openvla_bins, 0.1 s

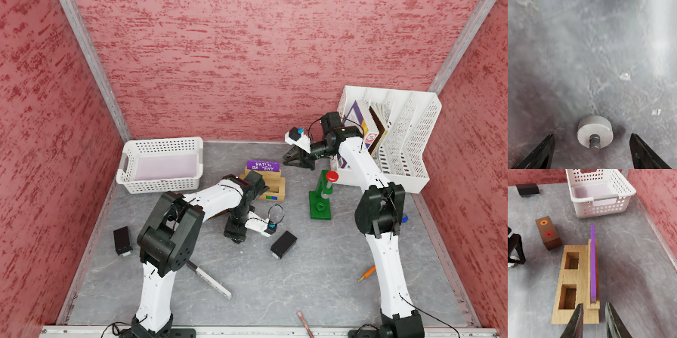R 114 -31 987, -85 26 45, 10 -76 64, 24. L -45 203 946, -1 62 78, -26 75 -60, 72. Camera 884, 2 -64 -77

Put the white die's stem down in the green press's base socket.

128 128 129 127 128 128 67 128 128 128 128 128 128 199
